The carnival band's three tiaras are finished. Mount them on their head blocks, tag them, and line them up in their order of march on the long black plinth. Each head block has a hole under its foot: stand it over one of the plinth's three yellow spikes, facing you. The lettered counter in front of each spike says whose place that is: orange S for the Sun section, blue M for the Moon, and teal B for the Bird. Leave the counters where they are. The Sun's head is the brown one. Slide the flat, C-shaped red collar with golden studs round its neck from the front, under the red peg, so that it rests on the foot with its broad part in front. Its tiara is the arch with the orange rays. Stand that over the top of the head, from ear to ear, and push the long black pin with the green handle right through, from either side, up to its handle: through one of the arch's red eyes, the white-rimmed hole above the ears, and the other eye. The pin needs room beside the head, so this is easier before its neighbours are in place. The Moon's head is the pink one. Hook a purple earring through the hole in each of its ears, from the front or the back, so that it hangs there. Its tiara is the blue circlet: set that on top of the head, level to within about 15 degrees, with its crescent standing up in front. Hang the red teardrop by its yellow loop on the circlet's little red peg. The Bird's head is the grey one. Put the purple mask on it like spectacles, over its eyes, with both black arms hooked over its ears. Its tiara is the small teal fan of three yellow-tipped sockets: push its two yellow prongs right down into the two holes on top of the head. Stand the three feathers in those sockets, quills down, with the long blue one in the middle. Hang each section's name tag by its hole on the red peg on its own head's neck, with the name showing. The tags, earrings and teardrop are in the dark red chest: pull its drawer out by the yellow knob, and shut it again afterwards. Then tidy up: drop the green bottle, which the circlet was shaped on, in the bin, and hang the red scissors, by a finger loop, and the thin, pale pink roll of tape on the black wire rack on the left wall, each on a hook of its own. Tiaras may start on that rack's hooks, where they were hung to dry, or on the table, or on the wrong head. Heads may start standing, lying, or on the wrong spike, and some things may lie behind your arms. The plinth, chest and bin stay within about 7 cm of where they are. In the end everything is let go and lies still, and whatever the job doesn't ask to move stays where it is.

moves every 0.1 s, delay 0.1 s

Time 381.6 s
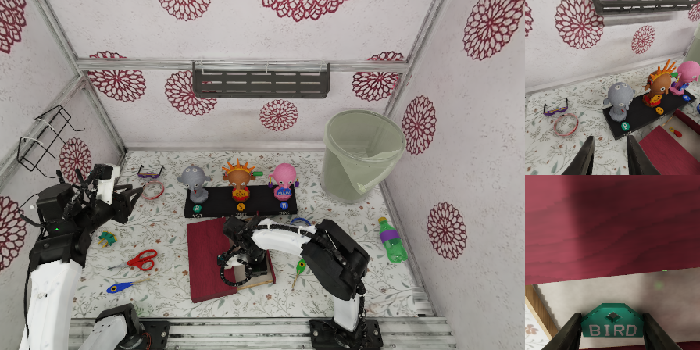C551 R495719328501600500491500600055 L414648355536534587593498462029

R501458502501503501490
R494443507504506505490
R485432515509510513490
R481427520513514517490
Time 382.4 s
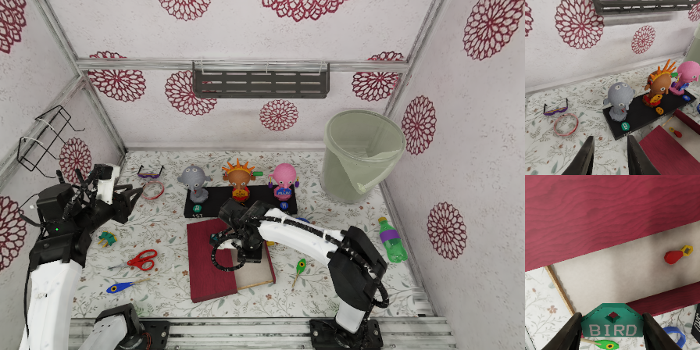C551 R489697334488599512510489599055 L414648355536534587593498462029

R467454532517518524490
R463453534519517526490
R461454534520517527490
R461456534520517527490
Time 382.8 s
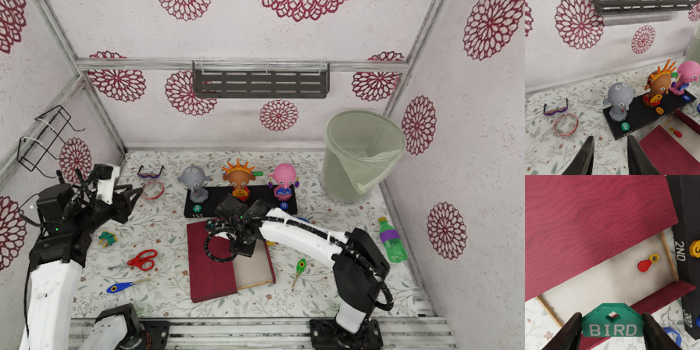C551 R482692341478594526528480594055 L414648355536534587593498462029

R462461533520517527490
R463462534520518527490
R462464535520518528490
R461464536520518528490
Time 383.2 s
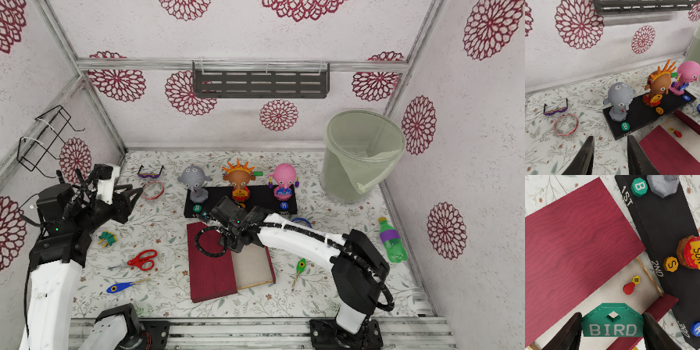C551 R474690347469585543545474585055 L414648355536534587593498462029

R460468537520518528490
R461472537520519527490
R462473536520519528490
R463471536520519528490
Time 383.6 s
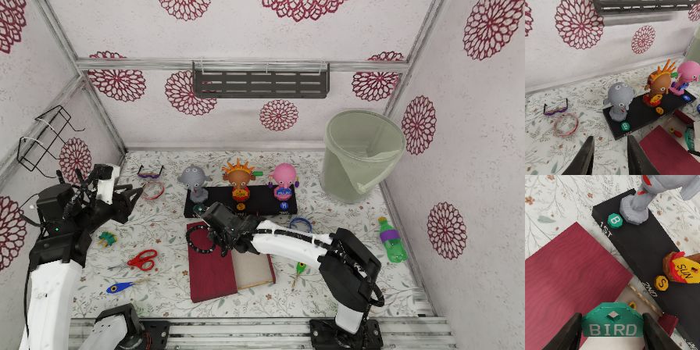C551 R466692353464573558562472573055 L414648355536534587593498462029

R464469537521519529490
R464468537521519530490
R466468537521519530490
R467469537521519530490
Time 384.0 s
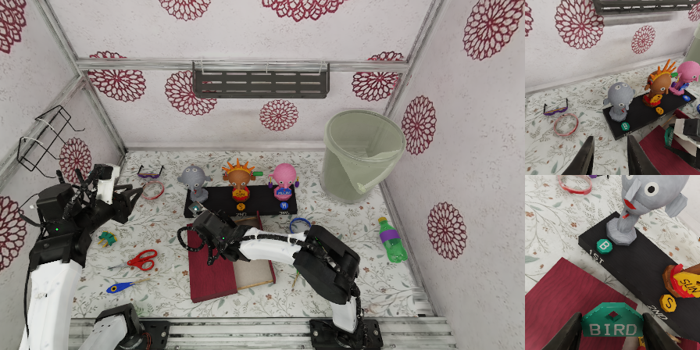C551 R458696360464559572576473559055 L414648355536534587593498462029

R468467538521519530490
R467463539521519532490
R467460541522519533490
R469460541522519533490
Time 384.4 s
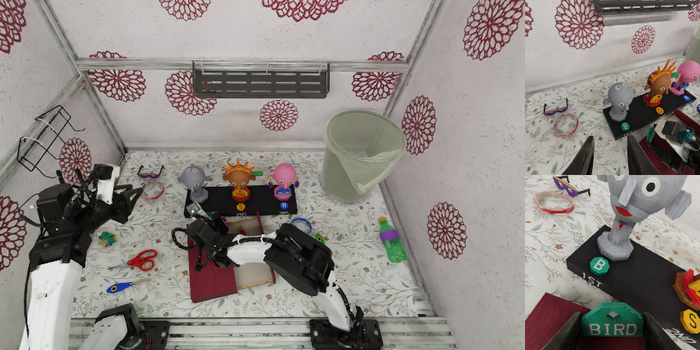C551 R451703368469544584587478544055 L414648355536534587593498462029

R478459532518515527490
R485464529515513523490
R488462527514511522490
R487467527513510520490
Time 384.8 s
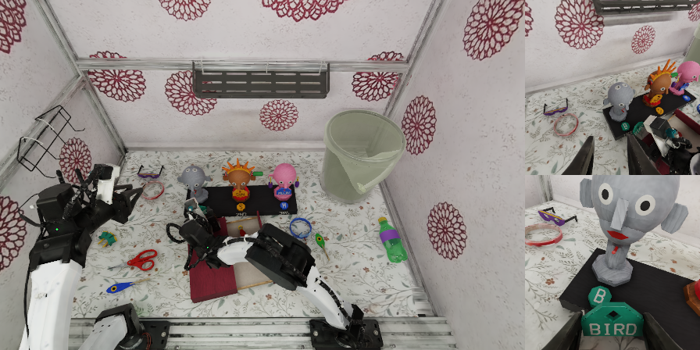C551 R445703375474530592594486531055 L414648355536534587593498462029

R490470525512509519490
R494471520510508515490
R496474519508507513490
R497477518507506511490
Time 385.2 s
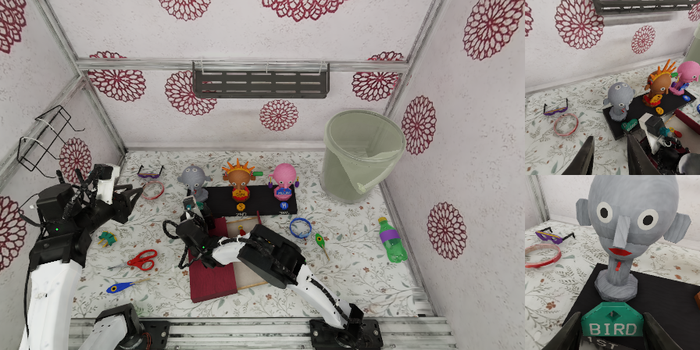C551 R442703379476522594596493526055 L414648355536534587593498462029

R497479518506505510490
R498480518506505510490
R499482519506505509490
R500483518506505508490
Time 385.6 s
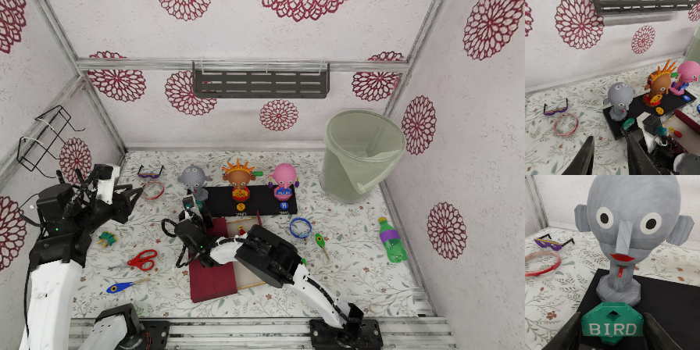C551 R441703381477519595597497524055 L414648355536534587593498462029

R501484516505504507490
R503484514504504505490
R503484513504504504490
R503484513503503504490
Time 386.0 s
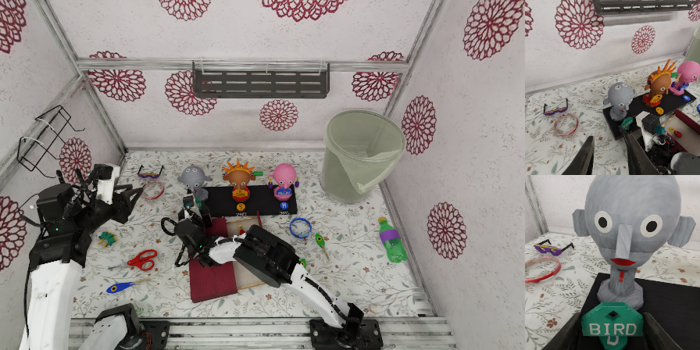C551 R440702381478517596597499523055 L414648355536534587593498462029

R503484512503503504490
R503484512503503504490
R503484511503503504490
R501485507503502503490
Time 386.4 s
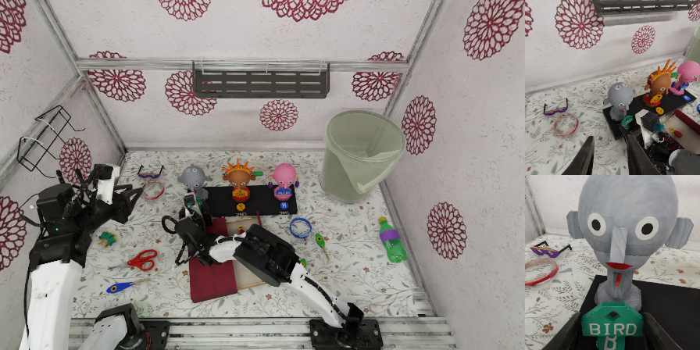C551 R442702384480517597598500520055 L414648355536534587593498462029

R498487502503501503490
R496489499502500503490
R497491498
R497493497
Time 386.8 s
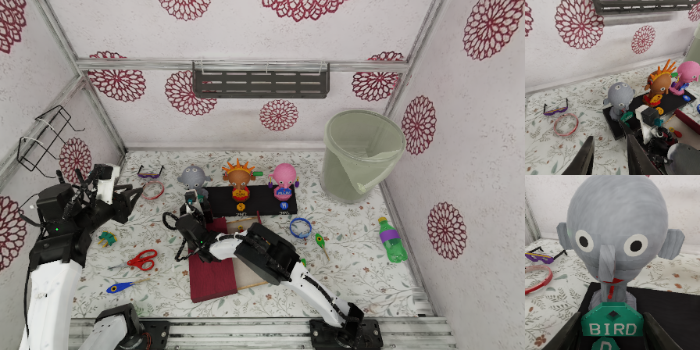C551 R442700385481515597598500519055 L414648355536534587593498462029

R498495498
R498495499
R499496499
R499497499
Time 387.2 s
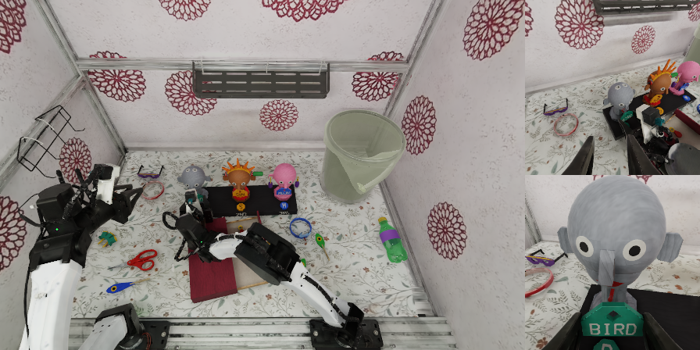C551 R442700385481514597598501519055 L414648355536534587593498462029

R499497499
R499498499
R500498499
R500498499
R500498499
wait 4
R499499503499499502490
R499499506499498504490
R499500506498497504490
R497499506499496502490
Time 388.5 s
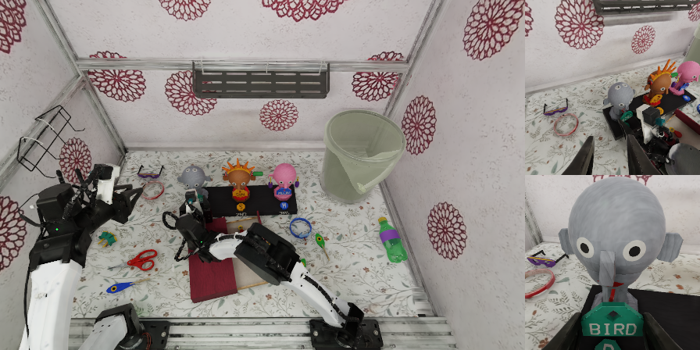C551 R441700385480514597598503520055 L414648355536534587593498462029

R497499507499495500490
R498499507500496499490
R500498507
R500498506
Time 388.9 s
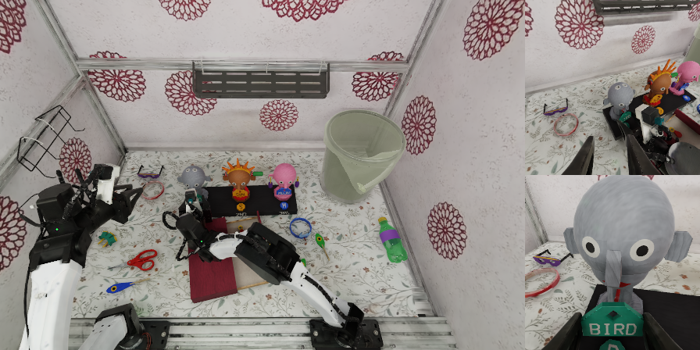C551 R441700386477515596597504522055 L414648355536534587593498462029

R500498505
R501499505
R501499505
R501499503
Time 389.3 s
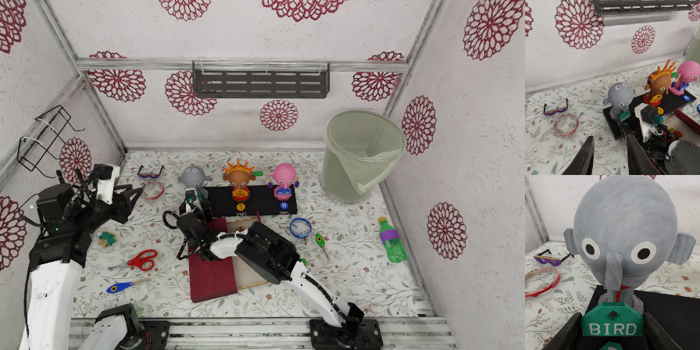C551 R441700387476515596597503523055 L414648355536534587593498462029

hold
hold
hold
hold
